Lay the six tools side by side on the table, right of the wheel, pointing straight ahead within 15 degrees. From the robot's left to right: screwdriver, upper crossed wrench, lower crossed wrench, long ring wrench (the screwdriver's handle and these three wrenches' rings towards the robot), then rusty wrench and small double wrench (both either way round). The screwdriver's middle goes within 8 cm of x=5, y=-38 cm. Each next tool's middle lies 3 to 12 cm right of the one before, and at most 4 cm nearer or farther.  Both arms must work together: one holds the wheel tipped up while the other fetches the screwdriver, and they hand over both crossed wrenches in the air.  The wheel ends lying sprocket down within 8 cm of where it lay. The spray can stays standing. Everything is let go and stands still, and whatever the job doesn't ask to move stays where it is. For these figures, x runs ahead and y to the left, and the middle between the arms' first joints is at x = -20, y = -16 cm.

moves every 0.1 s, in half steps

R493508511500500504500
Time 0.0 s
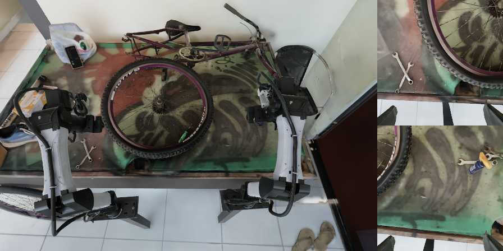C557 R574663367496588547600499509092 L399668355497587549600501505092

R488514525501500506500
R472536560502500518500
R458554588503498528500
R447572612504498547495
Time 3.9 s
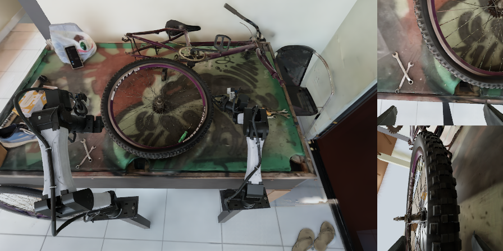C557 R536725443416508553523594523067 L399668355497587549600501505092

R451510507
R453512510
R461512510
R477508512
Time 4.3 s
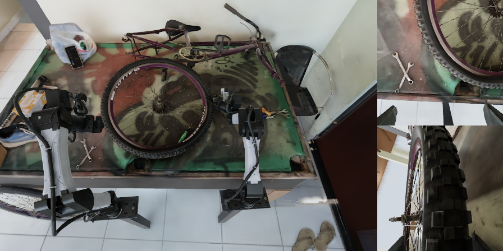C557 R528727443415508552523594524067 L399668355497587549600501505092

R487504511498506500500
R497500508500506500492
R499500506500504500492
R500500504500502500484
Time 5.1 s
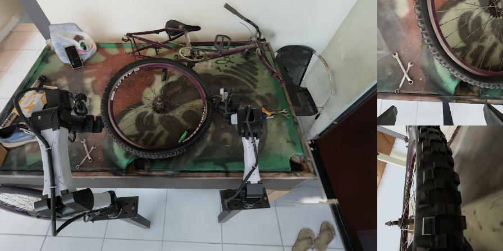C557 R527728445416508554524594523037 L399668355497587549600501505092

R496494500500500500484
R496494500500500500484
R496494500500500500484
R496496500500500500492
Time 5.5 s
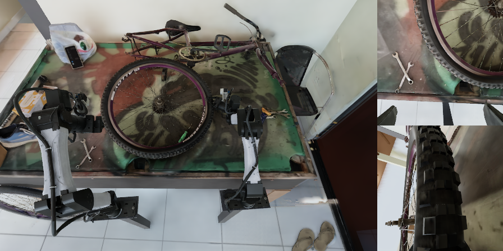C557 R527728445416508554524594523034 L399668355497587549600501505092

R498494500500500500492
R496496500500500500492
R498496500
R498496500
R498496500
R498494500
R498496500
R496496500
R498496500
R496492496 L510504497
R497488494498502498490 L523508494502498500500
R494474483496506496490 L551518487506496503500
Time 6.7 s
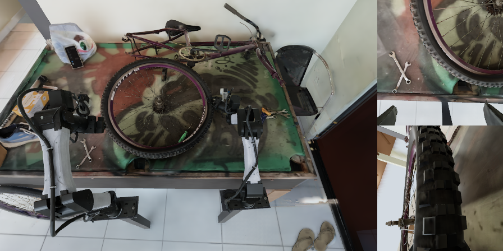C557 R527728444416509554525594523034 L402670355499587548600500503092

R490462473496510496490 L572520481510492503500
R486442460494514495490 L589526472514484505494
R478428454492516497490 L591532470518476506494
R466406455494514501490 L589540470520470506489
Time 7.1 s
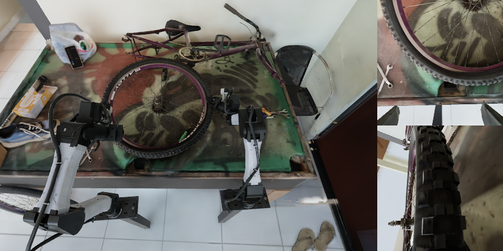C557 R526721439421514560531593519033 L422676351500584554600502497085

R454392458499510508490 L579540473524464506491
R443388467509500511490 L574540477530460505488
R435384470519490514490 L572538479536458503491
R423372469523480516490 L572536479542460500491
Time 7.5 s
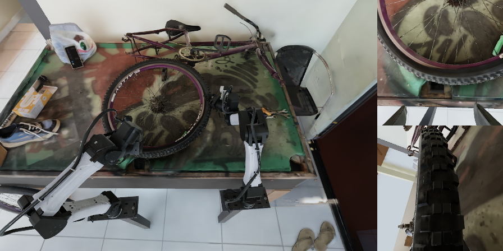C557 R524713437425513565532593518033 L441685344494579561600506502069

R411358464527472515490 L574534483546460498495
R395334458529466515490 L572536485544464498500
R380310453533460515490 L570532486543466494500
R364288447535454517490 L557520489539472492500
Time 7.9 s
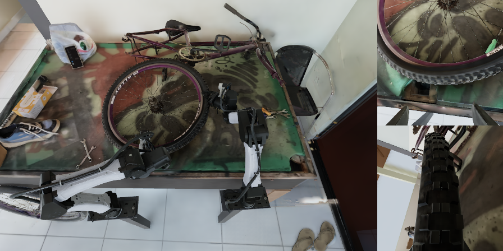C557 R520706438426512566531593518033 L456694339486569571599508511066

R355272440536450519490 L549512491535476489500
R356260432538446520490 L530504497527482490500
R354234428540444522490 L518498500521486494500
R358210424536446523490 L506490505516490496500
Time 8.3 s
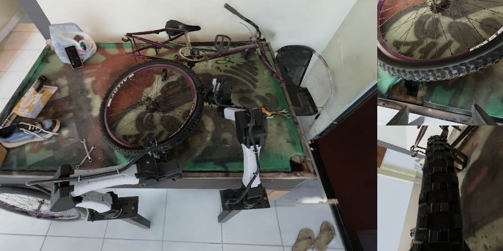C557 R511702441425517564532594513033 L462698337483563576598504519066

R367188421532450527490 L501488506512492497500
R379180416525456530490 L499486508512496499500
R390174413521462534490 L499486506510498499500
R396166410519468536490 L499486506510498501500
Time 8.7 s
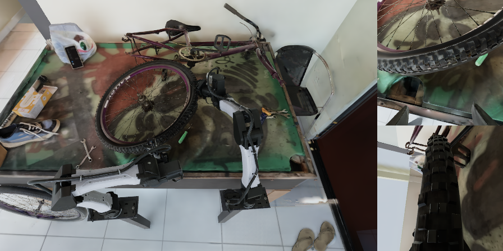C557 R503693443426527561536593502034 L462697337483562577598502521066

R398164410517472538490 L499486506508498501500
R402168412516474542490 L501488506508498501500
R408182415514478545490 L502490504
R419202420516478548490 L502492502
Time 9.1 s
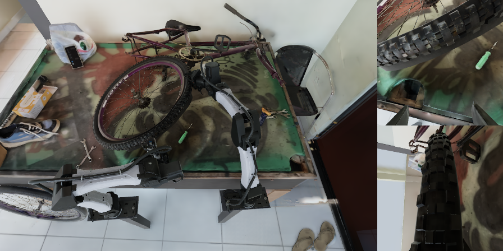C557 R495678442427533560538592496034 L462697338481559579598502522066

R428228427514480547490 L504494502
R444260434514482545490 L504496500
R457290444512482545490 L502496500
R470318453512484543490
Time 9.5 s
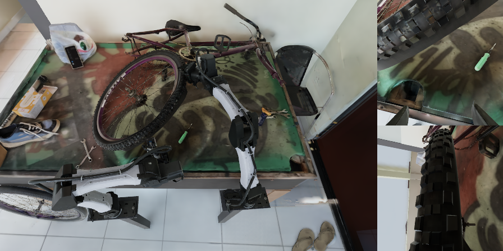C557 R489666439425531558536593497034 L462696338481558579598502522066

R478330456512484541490
R478330454512484541490
R478330452512484541490
R478332452512484541490
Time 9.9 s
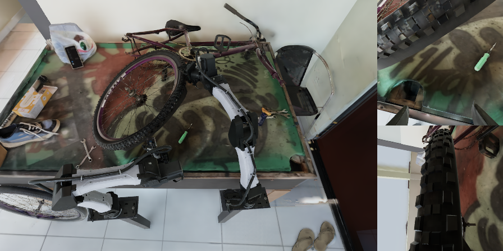C557 R489666439425531558536593497034 L462696338482558579598502522066

R478332452512484541490
R478330452512484541490
R478330452512484541490
R478330452512484541490 L512510497
R478330452514484542490 L524520496500504500500
R478330452514484542490 L555546513502508502500
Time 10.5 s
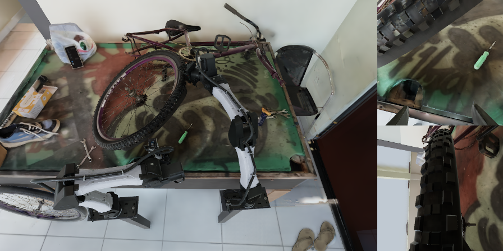C557 R489666439425531558536593496034 L465697338483558579598501521066

R478332452514484542490 L578566529504510504500
R478332452514484542490 L586584552507518515494
R478332452514484542490 L582590566508522521494
R478332452514484542490 L561590580508526527492
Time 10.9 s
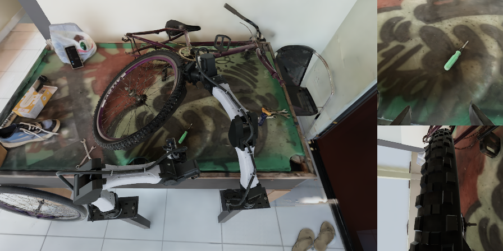C557 R489665439425530558535594497035 L485708347494554584599491513059

R480336452512484539490 L544598586505528535495
R482340452510486539490 L532602591501532534494
R486348455511486537490 L529608593495536532500
R494368459509490531490 L513614596491538529500
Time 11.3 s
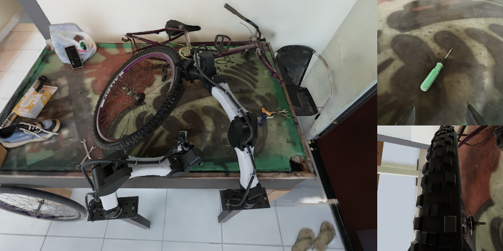C557 R485658437420523556528596501036 L495719365503547588600492501052

R505392466504492524490 L505618595488538525500
R514414475502498518490 L481608575488534525500
R522426482501500516490 L467596555486530521500
R525436488501504512490 L465570527488526517500
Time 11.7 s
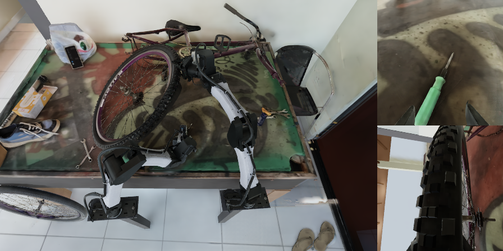C557 R482654435416518552522598501038 L493731380510549587600496491052

R523442488503506508490 L469554511489520513500
R521446490505506507490 L480542496491516511500
R522454496508506505490 L487534491493512509500
R524466504508508501490 L489530491493510507500
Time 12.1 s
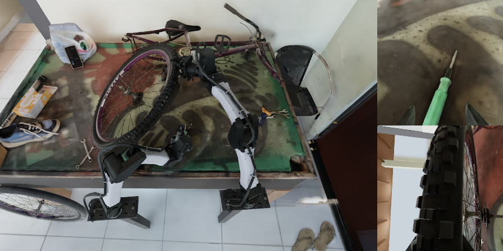C557 R482649432414516549518598499039 L491733382513550586599499486052

R523478512508510499490 L489530491493506505500
R523486516508510497490 L487530491493506505500
R521488516508510497490 L487528493493504505500
R521488514508510497490 L488524495495504506500
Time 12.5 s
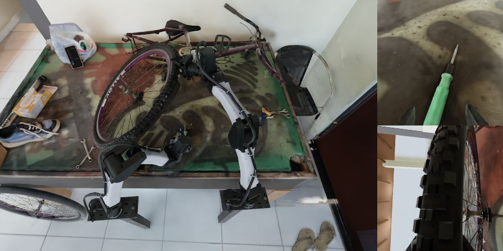C557 R482648431414515549517599499039 L490735381513552584599500484052

R519488514508510497490 L494516497
R517490512508508497490 L496508498
R515488511508508497490
R513490509508508497490
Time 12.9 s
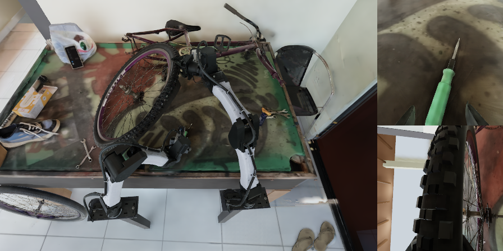C557 R483647432414515550517599499039 L490737380514553584598502483052

R511492509508508497490
R509494509506506497490
R507496509506506499490
R507498509504506498490
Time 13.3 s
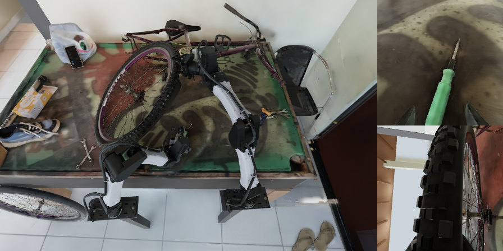C557 R483646432415514551517598501039 L490737380514553584598501483052

R507502507502506498490
R506504505
R504506504
R502508502
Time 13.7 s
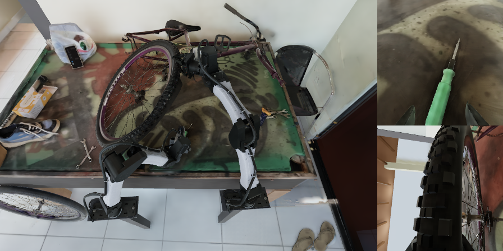C557 R484646433416514553518598503039 L490737380514553584598501483052

R502508502
R500508500
R500508500
R498508500
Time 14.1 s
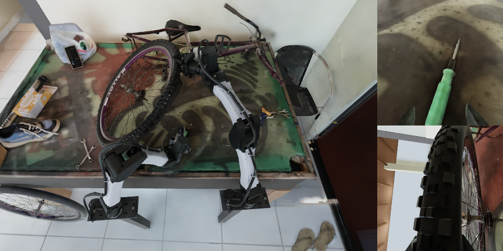C557 R484646433416514553518598503039 L490737380514553584598501483052

R498508498
R498508498 L501504506
R498508498 L503510510500498498500
R498508498 L506524521
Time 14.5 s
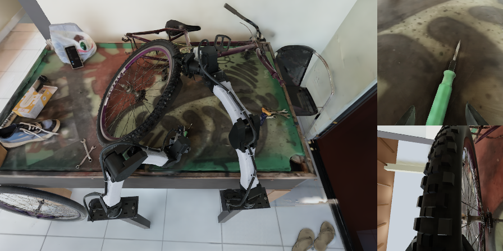C557 R484645433417514554518598503039 L490738381514553584599501483052

R498508498 L510536527498496500500
R498508498 L513534531
R498508498 L521520532
R496508498 L521504528505500494500
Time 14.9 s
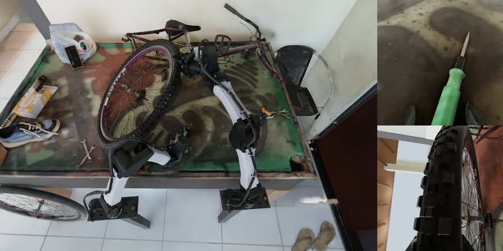C557 R484645433417514554518598503039 L489744384511553584599502486052

R496508498 L516508520
R496508498 L515508513
R496508498 L513508509
R496506498 L512508505
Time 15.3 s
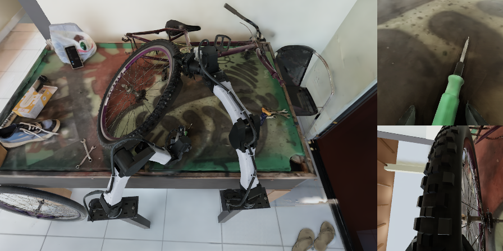C557 R484645433417514554518598503039 L490744386511552585599501486052

R496506498 L512508505
R496506498 L512508505496504500460
R496506498 L512508505498504500460
R496506498 L510508501496504500470
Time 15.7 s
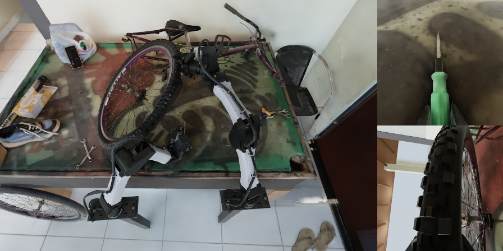C557 R484645433417514554518598503039 L490744387511551585599501486020

R496506498 L508508499496504500480
R496506498 L504506496498502500481
R496506498 L502506496498502500481
R496506498 L502506496
R496504498 L502506496
R496504498 L502506496
R496504498 L502506496
R498504498 L502506496
R496504498 L502506496
R496504498 L500506496
R498504498 L502506496
R498510500500498498490 L501494490
R498518500 L500480482
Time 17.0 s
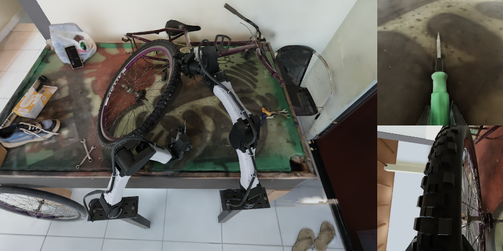C557 R485646433417514554518598503039 L491744387511552585599501486020

R496540504501500492490 L500450454496508502490
R495560506501500488490 L501416428496514502490
R493590509502500480490 L517400387496528500490
R493622513502500474490 L534384369501538494490
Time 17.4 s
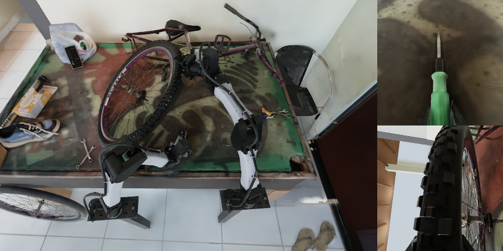C557 R486647432417512554517598504039 L491740372518561577596505474020

R494654520503500468490 L546388356503544490490
R496686524502500460490 L546404352501550492490
R497712528502500456490 L540426355498548496490
R498728526502498454490 L535438363498544496490
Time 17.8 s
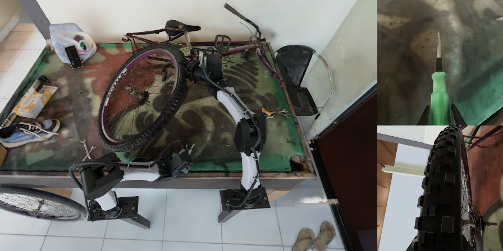C557 R492655434420514558522597508038 L499730347538566565585503447020

R500736522502494454490 L529444386503532494490
R506738517502492456490 L521450406505522492490
R507732513504488458490 L510456439507510491490
R505726509508484461490 L502460462507502491490
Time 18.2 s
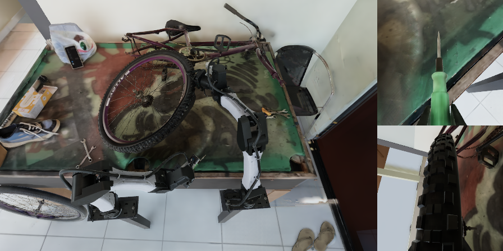C557 R501672437424518562530595509035 L504728330548568555574502433020

R503726506510482463490 L495462487507496489490
R504736504512480461490 L492462501507492489490
R508754501504484458490 L491460507509492489490
R514774499498488456490 L493460507509492489490
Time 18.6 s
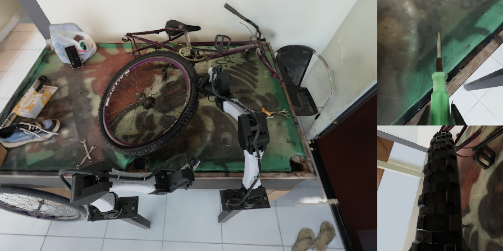C557 R505681436421514560529594517034 L504728329548569554574502432020

R520788496492492455490 L493460507509492489490
R521796490488492455490 L493460507509492489490
R520792482486492457490 L493466509509492491490
R519782472488490457490 L493478507507494495490
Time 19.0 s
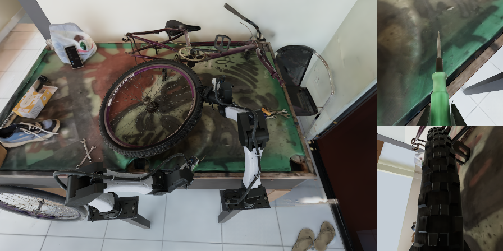C557 R512701436423520560534593512034 L504724329550565557575501434020

R517768463488488461490 L495492506504496498490
R518764457486488460490 L498496504
R522774456482490460490
R524784454478492460490
